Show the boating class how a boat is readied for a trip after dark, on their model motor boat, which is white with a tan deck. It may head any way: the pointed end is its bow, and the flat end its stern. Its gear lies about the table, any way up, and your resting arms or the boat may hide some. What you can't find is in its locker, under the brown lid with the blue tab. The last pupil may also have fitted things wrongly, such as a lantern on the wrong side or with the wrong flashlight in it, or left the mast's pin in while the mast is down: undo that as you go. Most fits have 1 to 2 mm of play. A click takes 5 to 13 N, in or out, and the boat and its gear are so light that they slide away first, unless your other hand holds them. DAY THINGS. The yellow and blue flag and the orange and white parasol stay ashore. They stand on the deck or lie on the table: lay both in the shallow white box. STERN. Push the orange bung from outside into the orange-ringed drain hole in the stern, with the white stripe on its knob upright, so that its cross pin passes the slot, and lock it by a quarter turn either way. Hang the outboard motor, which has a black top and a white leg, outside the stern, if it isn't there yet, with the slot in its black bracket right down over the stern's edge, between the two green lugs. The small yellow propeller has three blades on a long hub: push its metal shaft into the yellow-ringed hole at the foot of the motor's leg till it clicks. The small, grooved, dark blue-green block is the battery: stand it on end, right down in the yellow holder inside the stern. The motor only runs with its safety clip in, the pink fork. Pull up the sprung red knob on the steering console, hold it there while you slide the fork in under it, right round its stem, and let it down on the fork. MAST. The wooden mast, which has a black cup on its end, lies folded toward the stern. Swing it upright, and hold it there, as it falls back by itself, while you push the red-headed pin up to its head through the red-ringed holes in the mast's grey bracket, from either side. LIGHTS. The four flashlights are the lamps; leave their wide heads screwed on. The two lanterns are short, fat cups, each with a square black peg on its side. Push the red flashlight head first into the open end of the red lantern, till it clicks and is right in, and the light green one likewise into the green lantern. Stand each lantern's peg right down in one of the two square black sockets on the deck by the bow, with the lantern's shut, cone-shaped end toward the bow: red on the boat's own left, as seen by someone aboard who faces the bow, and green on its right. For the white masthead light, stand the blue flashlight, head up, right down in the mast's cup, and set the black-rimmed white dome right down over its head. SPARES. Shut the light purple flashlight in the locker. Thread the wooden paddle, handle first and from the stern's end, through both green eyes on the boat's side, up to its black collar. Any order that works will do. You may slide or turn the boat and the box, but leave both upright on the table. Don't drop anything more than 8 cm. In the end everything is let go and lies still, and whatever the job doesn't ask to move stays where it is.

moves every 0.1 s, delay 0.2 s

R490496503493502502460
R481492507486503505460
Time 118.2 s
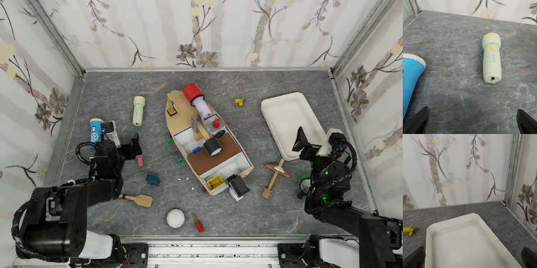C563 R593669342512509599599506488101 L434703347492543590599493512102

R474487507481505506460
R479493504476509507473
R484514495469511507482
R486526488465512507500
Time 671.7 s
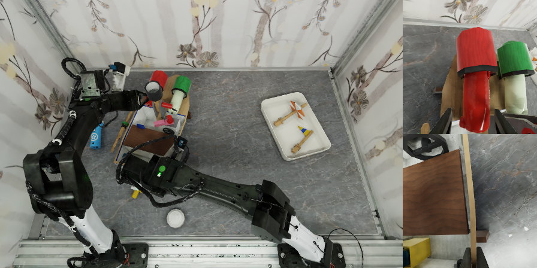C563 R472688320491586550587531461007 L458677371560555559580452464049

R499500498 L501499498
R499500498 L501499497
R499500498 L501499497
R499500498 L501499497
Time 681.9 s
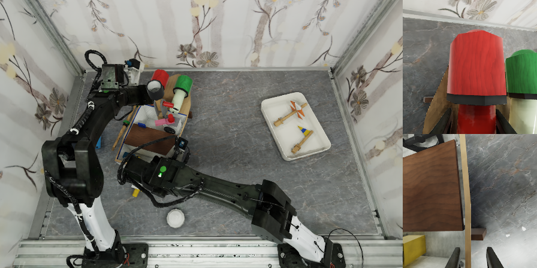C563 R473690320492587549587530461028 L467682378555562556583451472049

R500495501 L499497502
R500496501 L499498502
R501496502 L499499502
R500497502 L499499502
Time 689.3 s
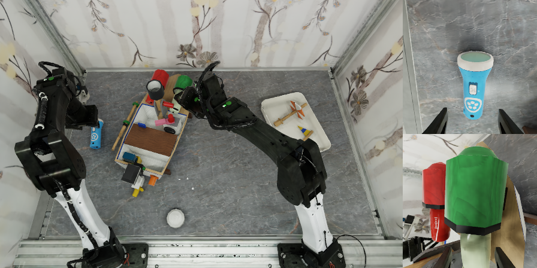C563 R482673375437560549565576491046 L404697350496600508599503512059

R493511503
R494510501
R496508499
R497507498
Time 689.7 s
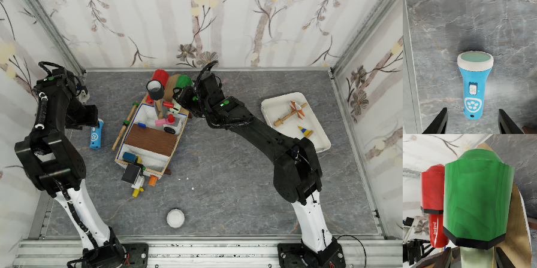C563 R480674377436560549565576491046 L404697350496600508599503512059

R497506497
R497506497
R497506497
R497506497
R497505497
R498504498
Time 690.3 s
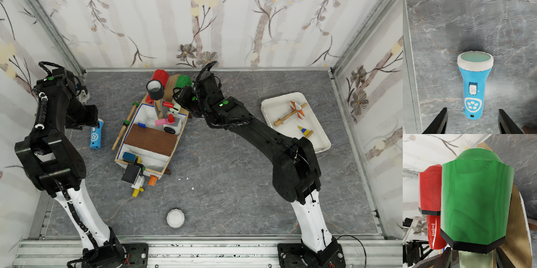C563 R480675377437560549565576491046 L404697350496600508599503512059

hold
hold
R501500500499500500460
R501500500499500500460
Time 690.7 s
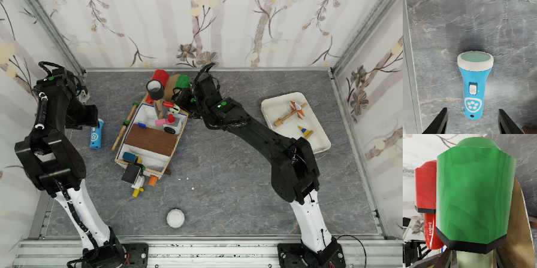C563 R479676376437561549565575491046 L404697350496600508599503512059

R501500500499500500464
R501500500499500500464
R501500500499500500464
hold
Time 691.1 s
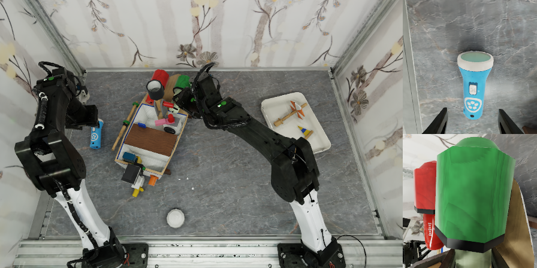C563 R479676376437561548565575490037 L404697350496600508599503512059

hold
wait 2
R501498501495499501490
R503495503491499502490
R503493502488498503490
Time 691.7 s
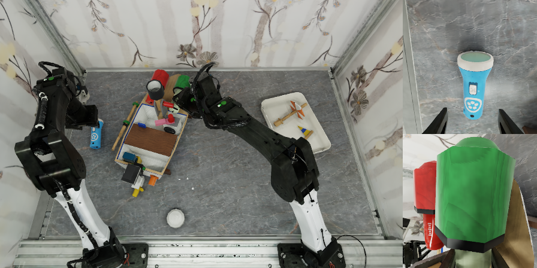C563 R479676376438561548566575489037 L404697350496600508599503512059

R503493502487497504490
R503494502491497503490
R503497503495498502490
R503498504
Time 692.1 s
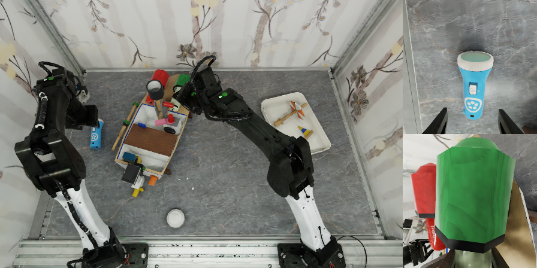C563 R480674378436565540564574482037 L404697350496600508599503512059

R503499506
R503499507
R504499508
R503500508
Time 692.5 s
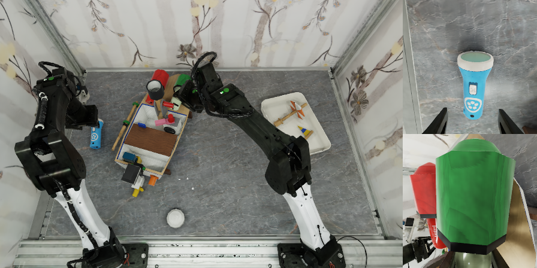C563 R480674378435566537564574480037 L404697350496600508599503512059

R503500508
R503500508
R503500508
R503500508
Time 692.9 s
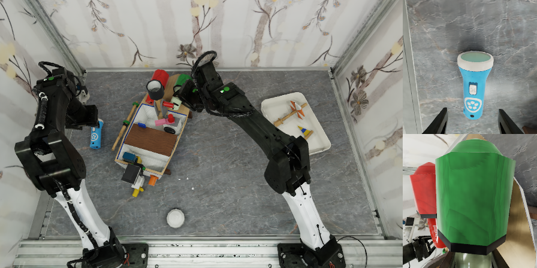C563 R480674378434566536564574479037 L404697350496600508599503512059

R503500507
R502500506
R502500506
R502500506
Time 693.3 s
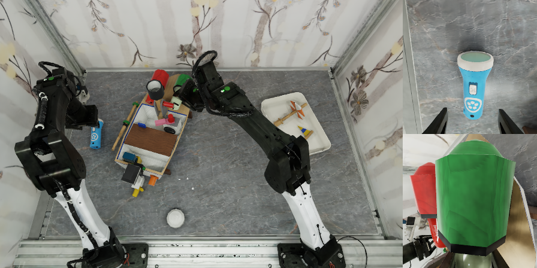C563 R480674378434566535563575479037 L404697350496600508599503512059

R502500505
R501500503
R501500502
R501500502
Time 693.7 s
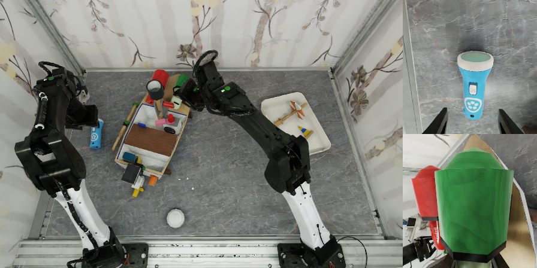C563 R480674379433565536563575480037 L404697350496600508599503512059

R501500502
R501500502
R501500502
R501500502
R501500502
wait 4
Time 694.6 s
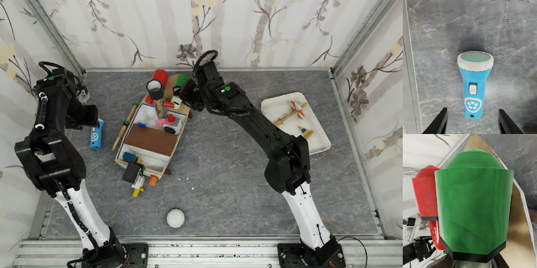C563 R480674379433565536563575480037 L404697350496600508599503512059

hold
R501500502
R502499504
R502499504
R502499504
R500500500
